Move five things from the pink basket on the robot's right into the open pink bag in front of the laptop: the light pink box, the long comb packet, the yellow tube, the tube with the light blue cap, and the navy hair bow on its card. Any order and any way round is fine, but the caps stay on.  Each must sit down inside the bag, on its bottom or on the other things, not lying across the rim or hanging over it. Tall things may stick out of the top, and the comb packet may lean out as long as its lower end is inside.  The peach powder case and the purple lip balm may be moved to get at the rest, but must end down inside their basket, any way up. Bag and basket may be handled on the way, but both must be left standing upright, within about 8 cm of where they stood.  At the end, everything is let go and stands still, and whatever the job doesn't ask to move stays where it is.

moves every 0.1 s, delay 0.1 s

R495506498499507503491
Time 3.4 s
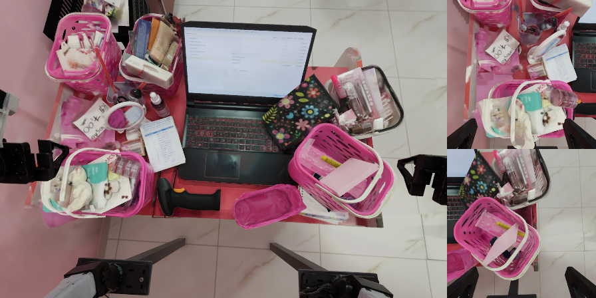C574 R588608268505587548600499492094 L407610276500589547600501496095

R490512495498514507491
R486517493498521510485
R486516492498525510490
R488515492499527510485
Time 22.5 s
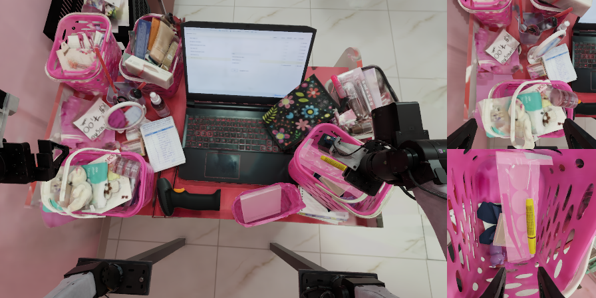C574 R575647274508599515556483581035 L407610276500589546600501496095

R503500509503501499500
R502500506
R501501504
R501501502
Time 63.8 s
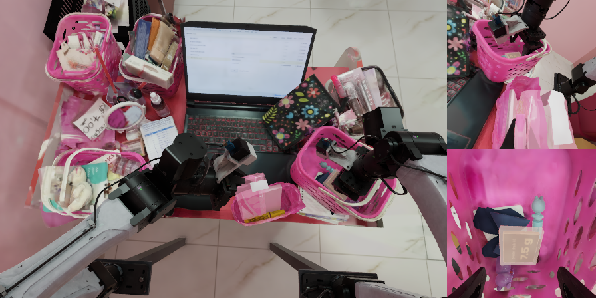C574 R577662270503600497565500576078 L512636264588547501523459412008

L495515499
L495512500
L495511500498499501518
L495511500498499501518
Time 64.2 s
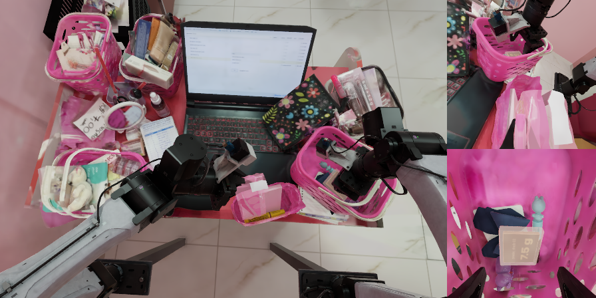C574 R577662270503600497565500576078 L512637264589546501523459412011

L495512499498499502512
L496510499
L497506499
L498504500
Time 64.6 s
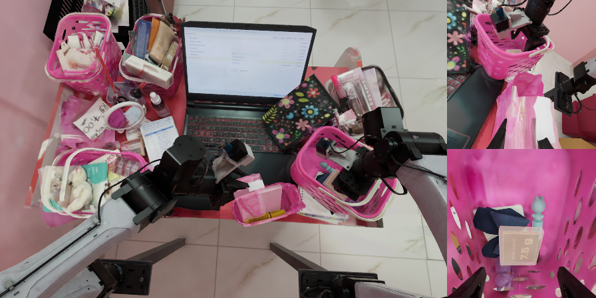C574 R577662270503600497565500576078 L512639264588547501524458413025

L498504500
L499502500
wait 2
R501511498497500499500 L486494500
R503521495494500497500 L473487500
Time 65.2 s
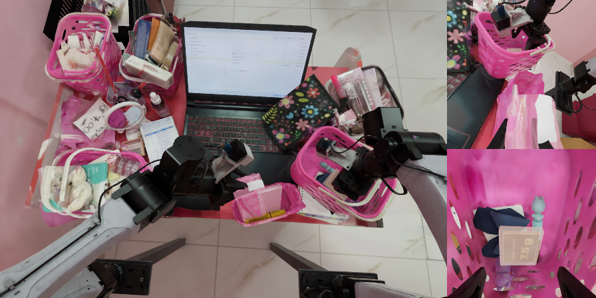C574 R577662270503600497565500576078 L511639264588547501524457413025

R504531492491500495500 L462480499499500500500
R504526492492501496500 L472479494
R505521490493501495500 L474478494497500501500
R507516491494501495500 L472479497493497504500
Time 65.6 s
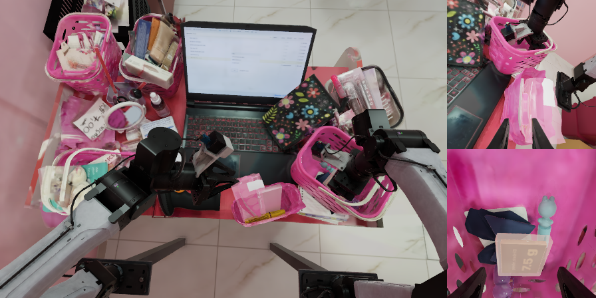C574 R578669269506599490565504576078 L501635266588548504528456415025

R507516489494501495500 L470476501492495504500
R510515485493500495500 L468466506491492504508
R512512483493500494500 L469464505488491505508
R510508486495500495500 L477473501489493505500
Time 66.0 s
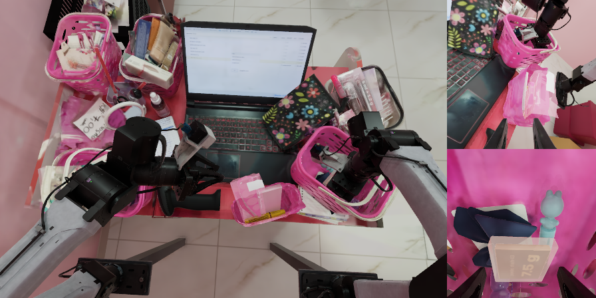C574 R579672268510598486565504576078 L492630269585552507537450422031

R507506489496500497500 L477477499488493505505
R505506490496500498500 L477482497486493506505
R504506491497500499500 L476480501487491506500
R503506491497500499500 L484485500490494504500
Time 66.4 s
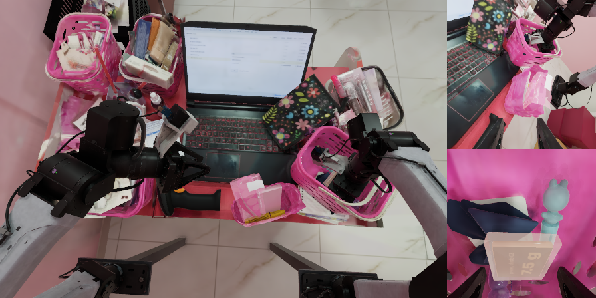C574 R580672267513598485565504576078 L486624272582557509545445430037

R502506491497500499495 L487491497490495504500
R502504493497500499495 L488493497491495504500
R502502497498500500492 L488490500492495504500
R501501498499500500492 L489488501494495503500
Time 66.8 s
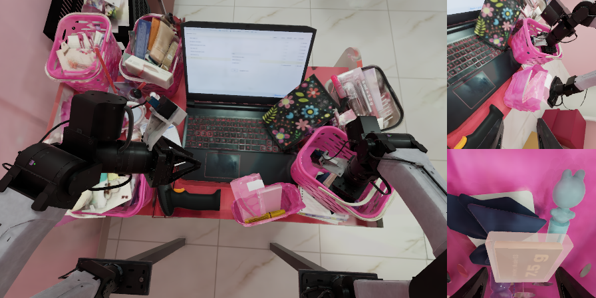C574 R581673265513598483565505576074 L481620273579560509552441438037

R500500498499500500492 L490489501495496503500
R500500499500500500492 L490492500495496503500
R500500499500500500492 L491492500496496503500
R499500499500500500492 L491491500496496503500
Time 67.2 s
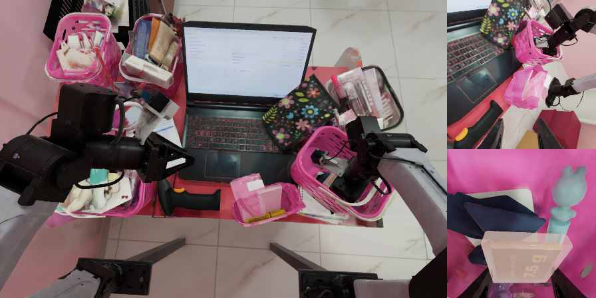C574 R581674265514597482565505576063 L478617274578562509556439444037

R499500499500500500495 L493492500497497503500
R499500499500500500495 L495493500498498502500
R500500499500500500506 L496496499
L497496499
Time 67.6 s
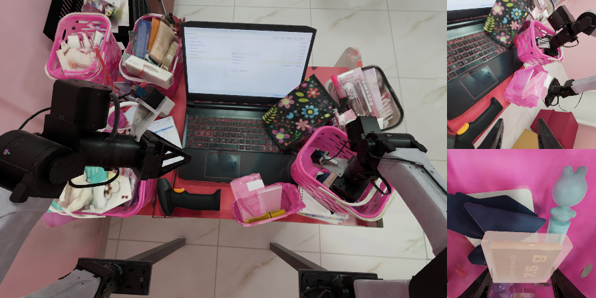C574 R581674265514597482565505576063 L476616274577564509558438447037

L498495499
L499495499
L499495499
L499497499
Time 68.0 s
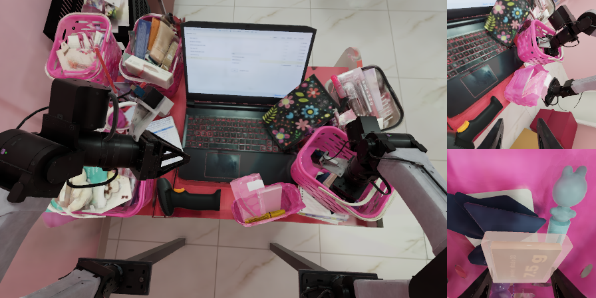C574 R581674265514597482565505576063 L476616274576564509558438448037

hold
hold
hold
hold
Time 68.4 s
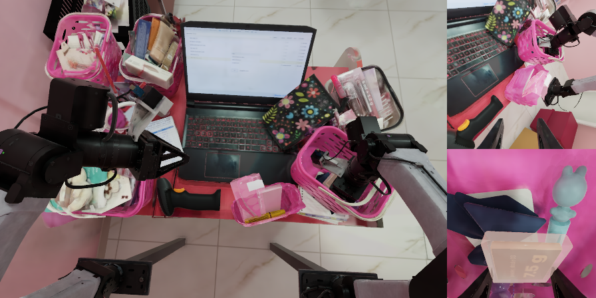C574 R581674265514597482565505576063 L475615274576565509559438448038

R498493500
R496487501
R495482501500500499500
R494476503
R490476512507501505500
R486477519513503512500
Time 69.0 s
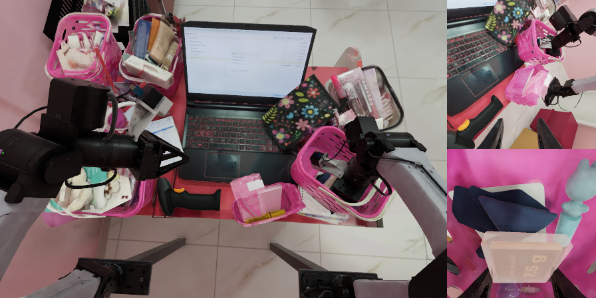C574 R580672263514597479565507576063 L475615274576565509559438448038

R483480522516504517500
R479482525518503521500
R477487526518502523500
R475489526518500524500
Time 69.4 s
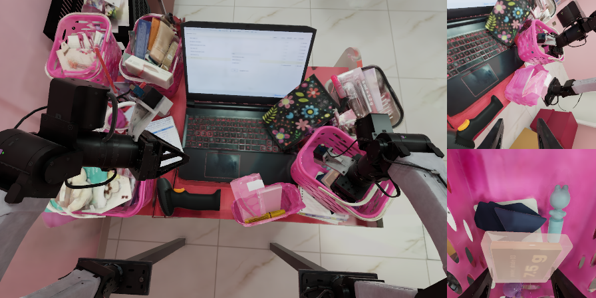C574 R577668266500599489568508573063 L475615274576565509559438448038

R474492525518499524500
R473491526519498525500
R473490527520497525500
R473488528521497525500
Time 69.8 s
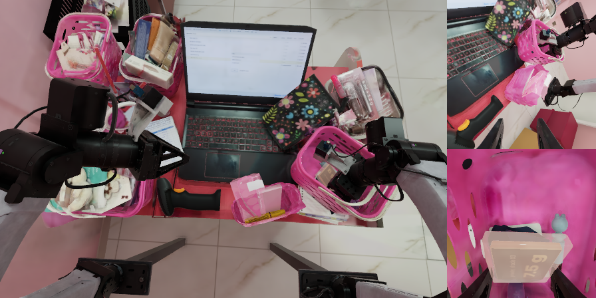C574 R571669269479598499567515573063 L475615274576565509559438448038

R472488529521497525500
R473488529521497524500
R479487527519497519500
R484490523516497514500
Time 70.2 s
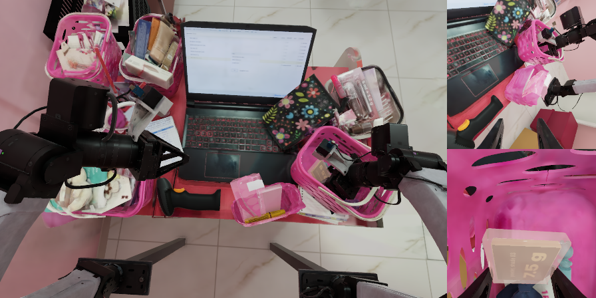C574 R564670272460591510564520574063 L475615274576565509559438448038

R488493520512497510500
R492496517510497507500
R494497516509498506500
R495501514507498505500
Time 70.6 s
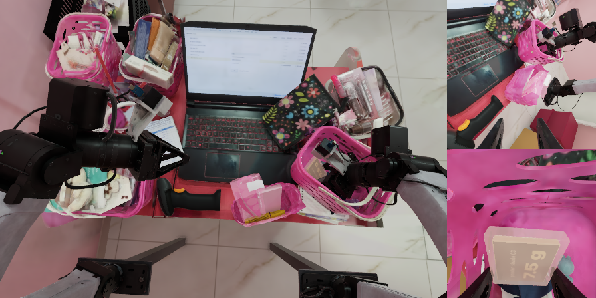C574 R562670274453587515561520576063 L475615274576565509559438448038

R495502514506498505500
R496501514506498505500
R496498513506498504500
R497496512506499504500
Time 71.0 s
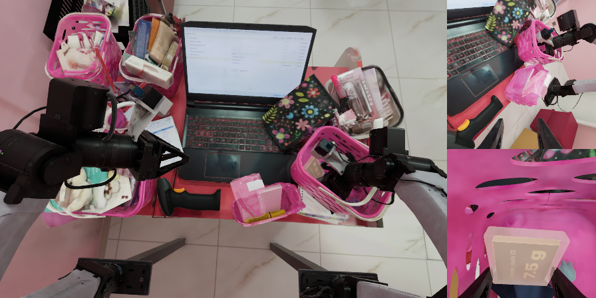C574 R561672275452586516561520577063 L475615274576565509559438448038

R497496511505499503514
R497496511505499503514
R497495511505499503509
R497496509504499503500
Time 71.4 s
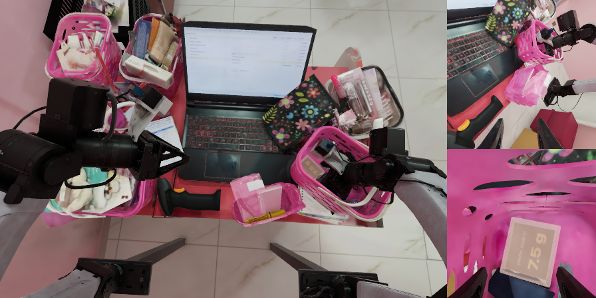C574 R561672276451585517560519577076 L475615274576565509559438448038

R498496507503499502500
R500497506
R501497505
R501497504
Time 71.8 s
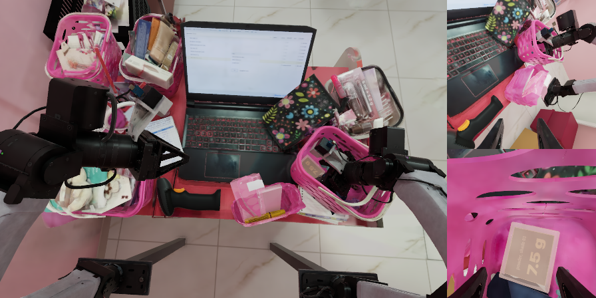C574 R560672277449584518559519578076 L475615274576565509559438448038

R501498503
hold
hold
hold
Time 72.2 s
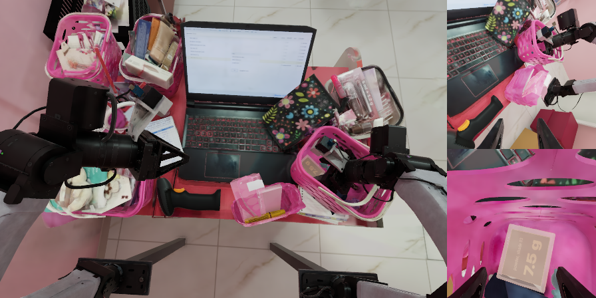C574 R560671278449584519559518579076 L475615274576565509559438448038

hold
R507492496496501493500
R515484493493502487500
R522485492492501480495
R526491488491501476495
R527498484491501474492
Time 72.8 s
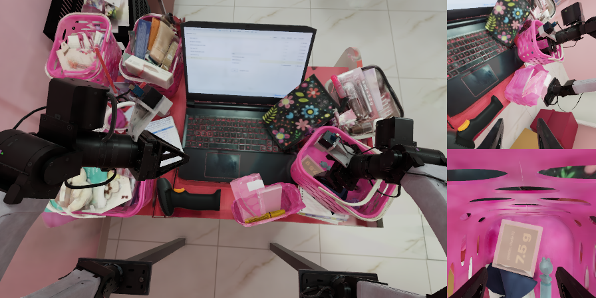C574 R564668279455588518561515578074 L475615274576565509559438448038

R528500485491501473492
R528499488493501473492
R527498491495501475492
R524498492496501478492
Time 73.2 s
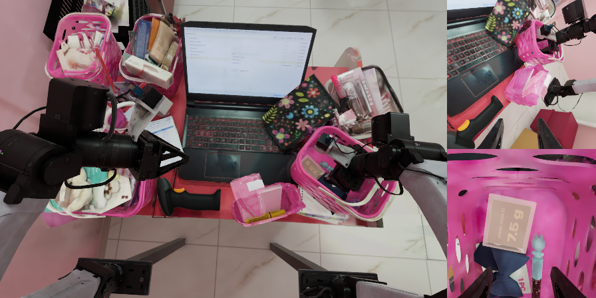C574 R571668277478597510562505578062 L475615274576565509559438448038

R519498492497502484492
R516497494497502486492
R515497495498502486492
R514496495498501486492
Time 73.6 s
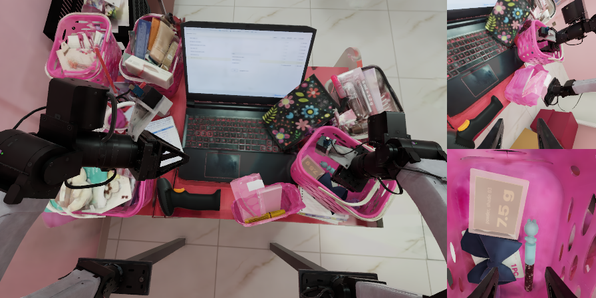C574 R576668276492599508562499578050 L475615274576565509559438448038

R515497495497501486492
R515497495497501486492
R512497496498502489492
R508499495498502492492
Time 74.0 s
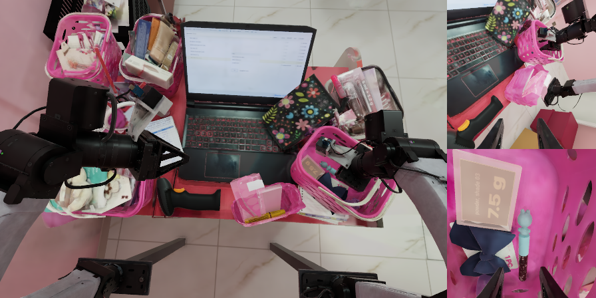C574 R579668276502600507561494579038 L475615274576565509559438448038

R506500495498502494492
R505500495498502495493
R504500495498502496500
R503500496498502496500
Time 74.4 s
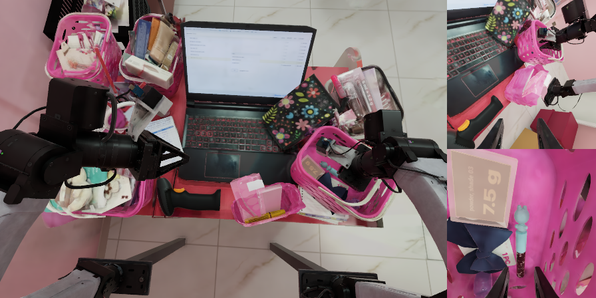C574 R580668275505600506561492579028 L475615274576565509559438448038

R502500496499501497500
R502500497
R502500498
R501500498
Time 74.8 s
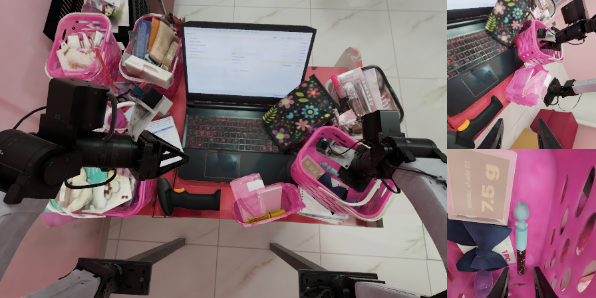C574 R580667275507600505561491578027 L475615274576565509559438448038

hold
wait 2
R500509499500501501500
R501516499
R501519500500502501500
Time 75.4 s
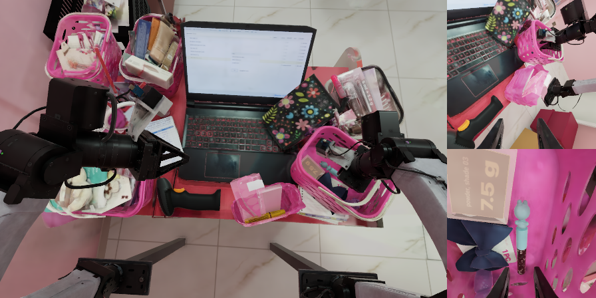C574 R581669274508600505562491578027 L475615274576565509559438448038

R501514504
R501514506
R501515506
R501516504
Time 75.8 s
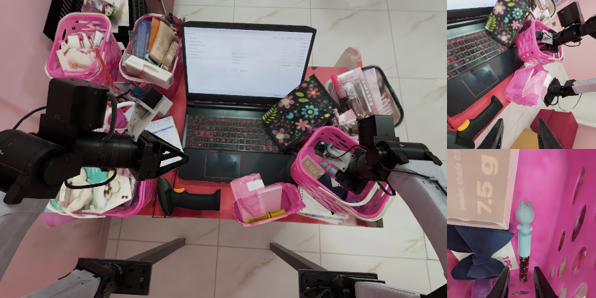C574 R581672274508600505562491578027 L475615274576565509559438448038

R501512503
R501511504
R501512504
R501514503
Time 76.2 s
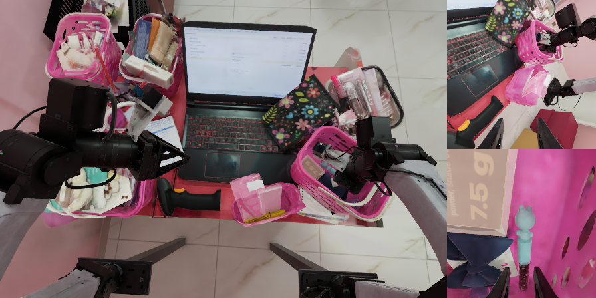C574 R581674274508600505562491578027 L475615274576564509559438448038

R501514502
R501511502
R501511500
R500510500499501501495
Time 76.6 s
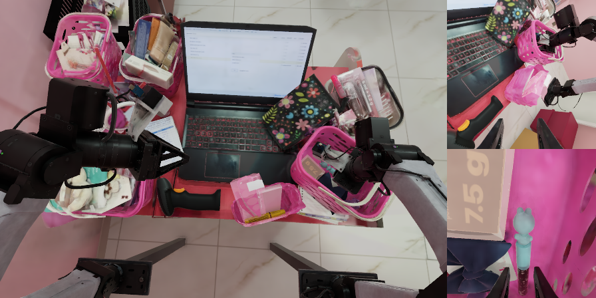C574 R581676274508600505562491578027 L475615274576564509559438448038

R500510500499500501495
R500510499499500501494
R500508500499500501494
R500506499499500501494
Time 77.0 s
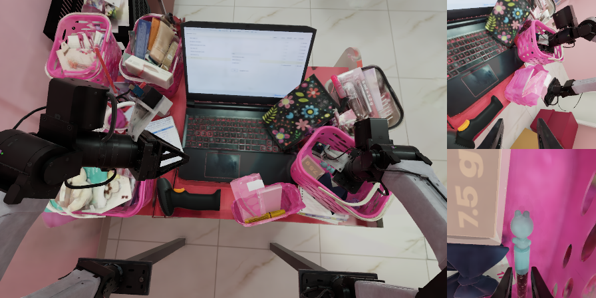C574 R581677275508599506562490577021 L475615274576564509559438448038

R500502501500500501494
R499500501500500501494
R499500501500500501495
R499499501500500501495
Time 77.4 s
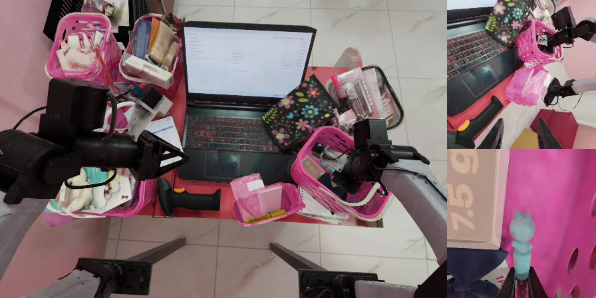C574 R581678275508600505563491577015 L475615274576564509559438448038

R499499501500500501495
R499499501500500500507
hold
hold
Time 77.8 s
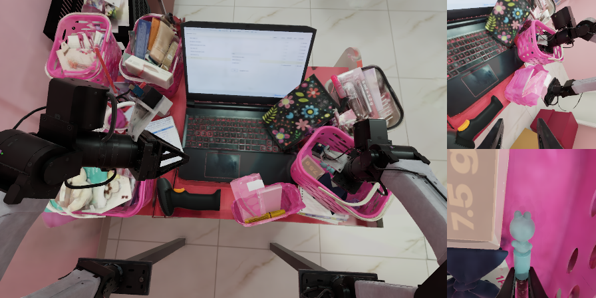C574 R581678275508600505563491577015 L475615274576564509559438448038

hold
R495484502502500503500
R491468503504501505500
R484449507508502510500
R479434511512503514500
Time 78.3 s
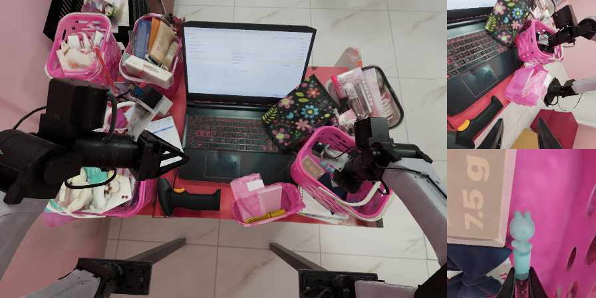C574 R580675275504600505563494577015 L475615274576564509559438448038

R478425508511501514500
R478425503507500513500
R478429494501496509500
R478431487497494507500
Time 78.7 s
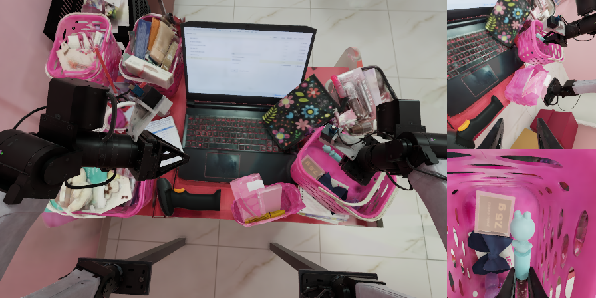C574 R574654281491598517564493576015 L475615274576564509559438448038

R471448477495487504500
R463467470494481503500
R471488471493483501500
R472493472495482501500
